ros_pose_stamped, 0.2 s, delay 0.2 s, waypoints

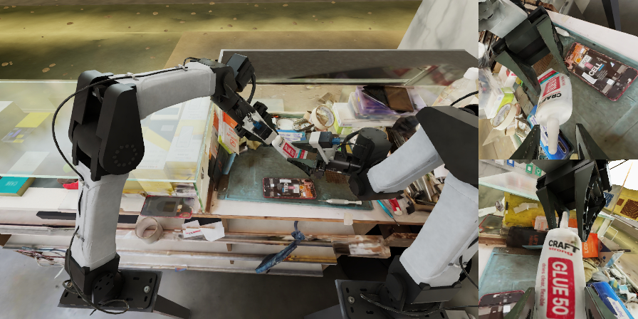R 336 -123 122, 34 94 -8, 90 -30 31, 49. L 360 -56 154, -13 -72 -68, -50 64 -58, 37. Camera -72 1 573, 64 5 -77, 5 -100 -2
right_pose: {position: {x: 0.3363, y: -0.1229, z: 0.1220}, orientation: {x: -0.529, y: -0.511, z: -0.609, w: 0.298}}
right_gripper: {position: 0.0492}
left_pose: {position: {x: 0.3596, y: -0.0556, z: 0.1541}, orientation: {x: 0.216, y: -0.891, z: 0.365, w: 0.160}}
left_gripper: {position: 0.0373}

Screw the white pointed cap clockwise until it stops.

right_pose: {position: {x: 0.3411, y: -0.1261, z: 0.1177}, orientation: {x: -0.544, y: -0.501, z: -0.608, w: 0.288}}
right_gripper: {position: 0.0382}
left_pose: {position: {x: 0.3567, y: -0.0549, z: 0.1661}, orientation: {x: 0.419, y: -0.810, z: 0.322, w: 0.254}}
left_gripper: {position: 0.0382}
